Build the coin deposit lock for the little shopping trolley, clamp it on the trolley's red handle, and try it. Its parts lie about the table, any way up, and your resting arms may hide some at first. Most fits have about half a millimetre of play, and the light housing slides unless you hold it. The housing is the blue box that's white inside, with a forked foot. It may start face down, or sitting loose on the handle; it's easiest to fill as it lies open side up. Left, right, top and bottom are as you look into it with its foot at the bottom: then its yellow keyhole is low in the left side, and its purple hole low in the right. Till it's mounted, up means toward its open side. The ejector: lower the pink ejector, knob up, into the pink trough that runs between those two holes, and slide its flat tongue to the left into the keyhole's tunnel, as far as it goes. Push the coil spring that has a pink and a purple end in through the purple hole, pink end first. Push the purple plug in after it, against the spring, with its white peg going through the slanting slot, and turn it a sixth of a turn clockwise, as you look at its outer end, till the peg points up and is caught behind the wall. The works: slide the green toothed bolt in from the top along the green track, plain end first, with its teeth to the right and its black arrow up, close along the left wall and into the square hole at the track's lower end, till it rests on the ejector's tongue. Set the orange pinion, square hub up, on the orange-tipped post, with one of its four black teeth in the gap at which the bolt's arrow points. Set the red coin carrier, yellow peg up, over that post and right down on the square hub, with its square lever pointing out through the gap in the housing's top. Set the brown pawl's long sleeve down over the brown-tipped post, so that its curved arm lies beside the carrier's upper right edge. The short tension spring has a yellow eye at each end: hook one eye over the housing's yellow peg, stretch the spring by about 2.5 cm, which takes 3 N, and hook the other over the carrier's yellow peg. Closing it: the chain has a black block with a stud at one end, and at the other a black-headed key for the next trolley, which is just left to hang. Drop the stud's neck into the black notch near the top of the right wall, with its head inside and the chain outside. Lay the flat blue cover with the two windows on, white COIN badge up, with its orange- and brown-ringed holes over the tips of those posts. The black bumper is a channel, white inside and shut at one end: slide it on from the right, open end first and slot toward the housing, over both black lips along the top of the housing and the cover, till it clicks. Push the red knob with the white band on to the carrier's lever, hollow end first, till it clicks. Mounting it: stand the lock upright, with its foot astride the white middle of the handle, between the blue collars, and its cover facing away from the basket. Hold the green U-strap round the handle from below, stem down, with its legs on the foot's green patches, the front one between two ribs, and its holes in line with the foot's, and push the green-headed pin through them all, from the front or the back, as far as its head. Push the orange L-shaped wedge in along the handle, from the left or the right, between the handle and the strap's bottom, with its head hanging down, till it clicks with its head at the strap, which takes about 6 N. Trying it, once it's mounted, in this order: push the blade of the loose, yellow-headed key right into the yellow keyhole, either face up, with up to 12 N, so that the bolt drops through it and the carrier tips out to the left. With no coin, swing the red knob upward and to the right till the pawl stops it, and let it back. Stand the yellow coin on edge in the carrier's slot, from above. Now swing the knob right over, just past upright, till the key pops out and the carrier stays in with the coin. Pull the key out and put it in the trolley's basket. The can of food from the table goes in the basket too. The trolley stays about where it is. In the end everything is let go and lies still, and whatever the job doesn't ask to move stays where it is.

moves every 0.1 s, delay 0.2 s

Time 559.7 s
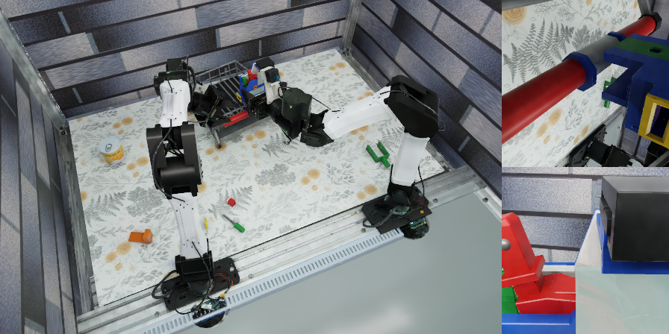C554 R501677451446501584584500554081 L486688433575559530551420531049

R499498500
hold
hold
R499500500
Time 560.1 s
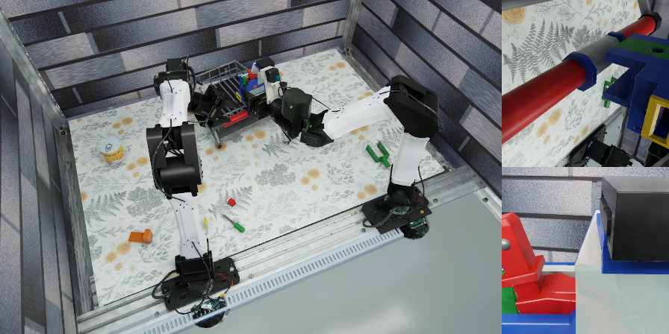C554 R501677451446500584584501554081 L486688433575559530551420531049

R499501500
R499504499
R499505499
R500504500
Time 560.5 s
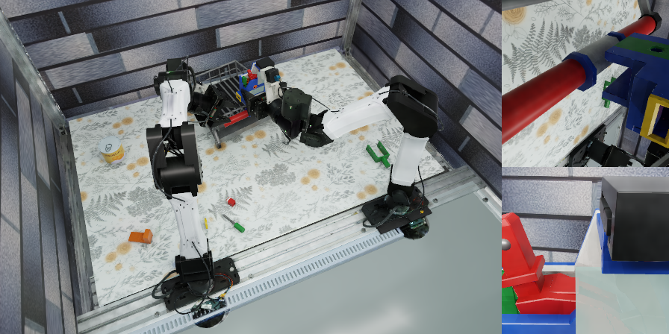C554 R500677451446500584584501554081 L486688433575559530551420531049

R501503500
R501503500
R501502500
R502503500
